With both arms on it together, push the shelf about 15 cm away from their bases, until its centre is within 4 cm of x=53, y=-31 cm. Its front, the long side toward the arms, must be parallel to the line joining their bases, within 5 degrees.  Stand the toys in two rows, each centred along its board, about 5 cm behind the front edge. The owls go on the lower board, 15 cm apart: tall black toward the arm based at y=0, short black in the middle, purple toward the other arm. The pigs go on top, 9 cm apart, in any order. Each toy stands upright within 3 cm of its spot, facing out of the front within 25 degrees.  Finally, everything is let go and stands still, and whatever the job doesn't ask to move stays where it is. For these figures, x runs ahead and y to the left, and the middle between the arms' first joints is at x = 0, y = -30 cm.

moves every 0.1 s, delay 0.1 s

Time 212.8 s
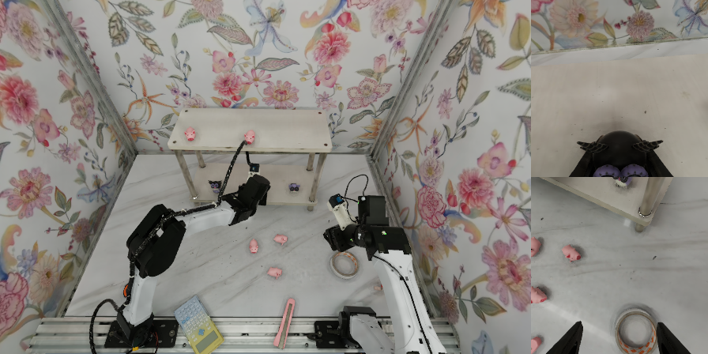C550 R557676340475582552590500543065 L497692395509552585599500489040

L496501512509490497500
L496501511508492497500
L497502510508493498500
L497504509507493498500
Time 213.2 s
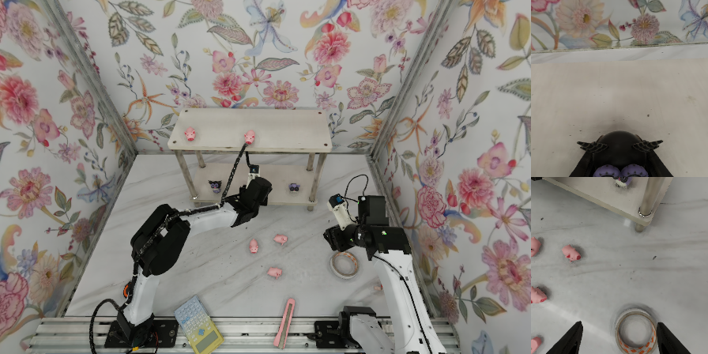C550 R557676340475582552590500543065 L497693396508550587600499492040

L496508508506493499500
L495509507506493500500
L495509506506494500500
L495508506506494500500
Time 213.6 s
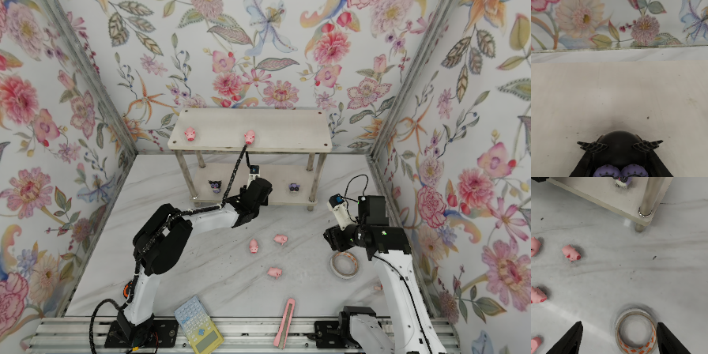C550 R557676340475582552590500543065 L497694396507549587600498493040

L495507506505494500500
L495505506505494500500
L495504506505494500500
L495503506506494500500
